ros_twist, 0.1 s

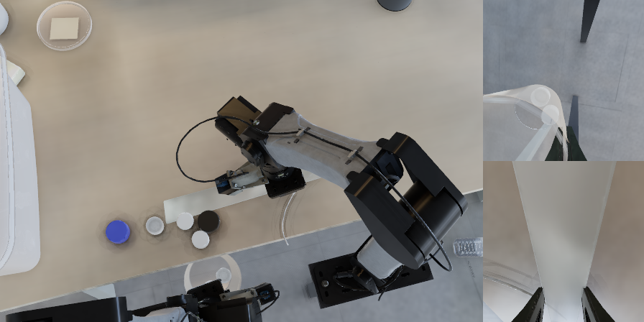R 205 -123 16, -4 -18 -98, 100 3 -4, 38. L 16 38 -69, 17 -28 -95, -98 -12 -14, 5. Camera -13 14 978, 27 -7 -96, -25 -97 0

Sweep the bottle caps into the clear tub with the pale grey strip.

right_twist: {linear: {x: -0.067, y: 0.002, z: -0.001}, angular: {x: 0.00, y: 0.00, z: 0.00}}
right_gripper: {position: 0.000}
left_twist: {linear: {x: 0.000, y: 0.000, z: 0.000}, angular: {x: 0.00, y: 0.00, z: 0.00}}
left_gripper: {position: 0.000}
